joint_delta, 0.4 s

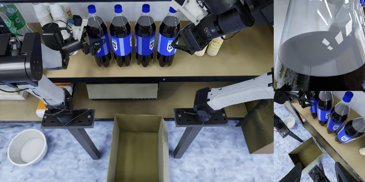R joints 72 50 89 -90 15 18, 88 -142 945, 44 51 -74, 75 -66 0, 59. L joints 4 76 17 51 60 8, 303 148 780, 57 -82 -7, -82 -57 -2, 91. Camera -336 -18 1331, 54 1 -84, -1 -100 -1

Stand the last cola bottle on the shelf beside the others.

R500500500500500500501 L564441480388549538501
